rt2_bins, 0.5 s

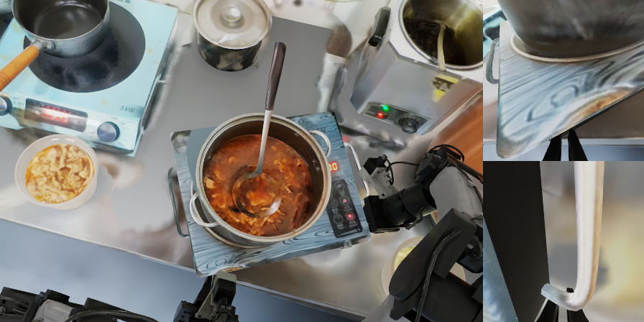R 318 -303 30, -10 28 -96, 36 -89 -29, 10. L 139 -25 28, 93 5 -37, -1 -99 -16, 9. Camera 11 6 872, 41 -4 -91, 21 -97 13

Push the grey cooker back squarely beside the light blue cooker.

0 143 111 122 118 115 123 227 116 117 112 113 143 127 230
